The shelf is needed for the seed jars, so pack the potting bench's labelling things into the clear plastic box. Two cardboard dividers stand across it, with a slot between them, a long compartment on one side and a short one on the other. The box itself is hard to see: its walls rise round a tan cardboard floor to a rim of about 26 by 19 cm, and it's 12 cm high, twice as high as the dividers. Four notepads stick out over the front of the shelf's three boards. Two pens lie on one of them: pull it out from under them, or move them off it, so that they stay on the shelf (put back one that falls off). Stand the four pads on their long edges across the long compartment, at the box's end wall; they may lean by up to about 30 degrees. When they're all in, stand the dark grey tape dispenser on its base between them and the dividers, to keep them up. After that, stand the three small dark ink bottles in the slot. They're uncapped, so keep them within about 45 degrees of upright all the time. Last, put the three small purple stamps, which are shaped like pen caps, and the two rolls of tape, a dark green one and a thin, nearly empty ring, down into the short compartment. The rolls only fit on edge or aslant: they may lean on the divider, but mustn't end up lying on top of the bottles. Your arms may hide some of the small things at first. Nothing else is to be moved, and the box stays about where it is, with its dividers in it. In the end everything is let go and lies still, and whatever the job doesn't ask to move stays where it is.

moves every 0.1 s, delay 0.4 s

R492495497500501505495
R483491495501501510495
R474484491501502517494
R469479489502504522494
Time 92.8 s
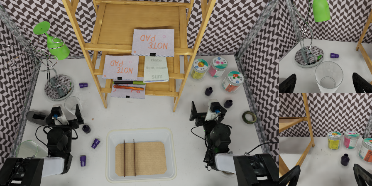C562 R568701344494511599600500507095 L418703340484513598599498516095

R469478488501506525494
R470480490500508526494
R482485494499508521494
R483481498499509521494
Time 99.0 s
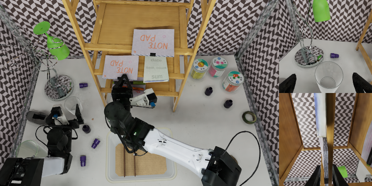C562 R485655347504505600499600495021 L418703340484513598599498516095

R501499500500501500495
R501498500500501500495
R501497500500500500494
R501497500500500500494
R501497500500500500495
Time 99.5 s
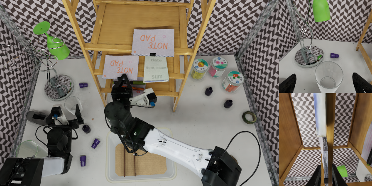C562 R485655347504505600499600495018 L418703340484513598599498516095

R501497499500500500495
R501497499500500500495
R501497499500500500495
R501497499500500500495
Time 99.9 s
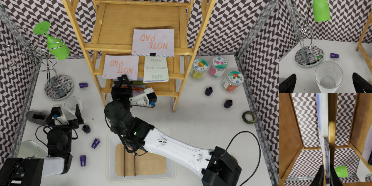C562 R485654347504505600499600495010 L418703340484513598599498516095

R501497499500500500495
R501498499500500499507
R501498499
R501498499
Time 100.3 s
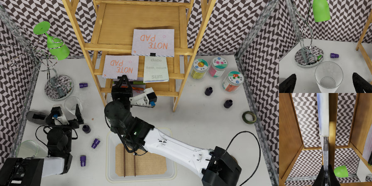C562 R485654347504505600499600495006 L418703340484513598599498516095

hold
hold
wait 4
R500493488
R499488478
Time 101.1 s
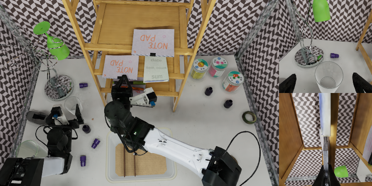C562 R485654347504505600500600495007 L418703340484513598599498516095

R502482470497497498500
R504478463496493497500
R509480462493489494500
R511486464490485492500
R510501466487483488500
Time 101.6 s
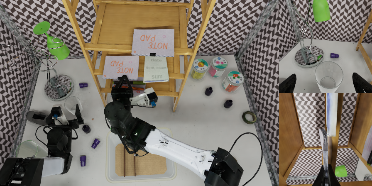C562 R485651343502506600502600494007 L418703340484513598599498516095

R506516468485481485500
R504527469483480483500
R505533470482480482500
R506535471482480482500
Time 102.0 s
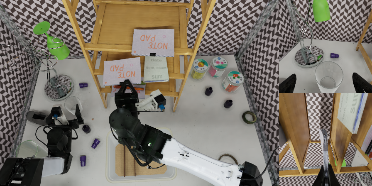C562 R490640332491512599509599489007 L418703340484513598599498516095

R508536472482480483500
R510537473482480483500
R511538474482481483500
R513539476483481483500
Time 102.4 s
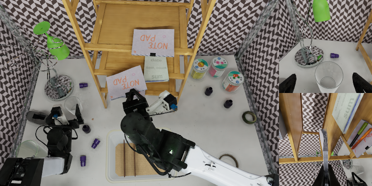C562 R494643323476528593528594479007 L418703340484513598599498516095

R513539476483482483500
R514539476483481483500
R513537476483481483500
R514537476483481483500
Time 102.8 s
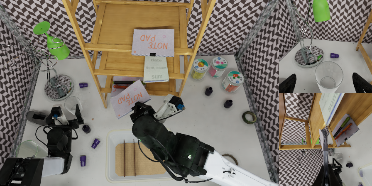C562 R499650315465547581547584472007 L418703340484513598599498516095

R514536475483481484500
R515534475483481485500
R516533476484481485500
R516532476484481485500
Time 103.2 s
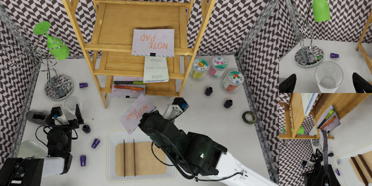C562 R504657310461563567563571470007 L418703340484513598599498516095

R516533476484480485500
R516534477484480485500
R516536479484481485500
R516539481483481484500
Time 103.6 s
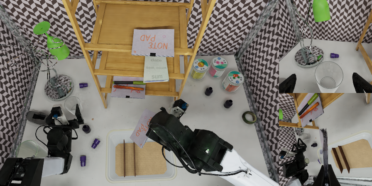C562 R511667302463580547581552473007 L418703340484513598599498516095

R516544483482480483500
R514546488483481484500
R512544492484483485500
R509538495487486488500
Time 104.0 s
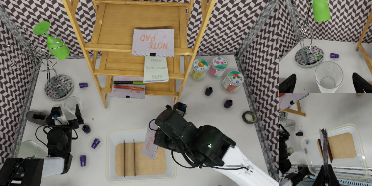C562 R517674296468590529591538483007 L418703340484513598599498516095

R507532497490489491500
R506528498492492493500
R504525499493494494500
R503523500494496494500
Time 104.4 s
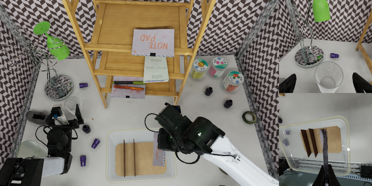C562 R521684295479597511597522495007 L418703340484513598599498516095

R502523500494497495500
R503522500495498495500
R503521501495499495500
R502521501495499496500
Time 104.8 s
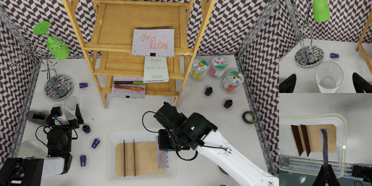C562 R523689294483598506598517503007 L418703340484513598599498516095

R501518502496500496500
R501516501496500497500
R500513501497501498500
R500512501497501498500
